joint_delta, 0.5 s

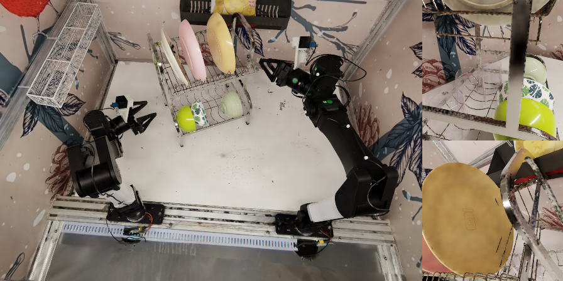R joints 13 83 72 8 -39 31, 416 -108 375, 62 78 -5, 62 -53 -57, 49. L joints 26 85 24 63 76 -3, 329 285 199, 65 -76 -1, -76 -65 2, 61. Camera -176 32 951, 47 2 -88, 7 -100 1

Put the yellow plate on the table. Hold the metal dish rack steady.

R524572609510422563499 L505502503509504494499
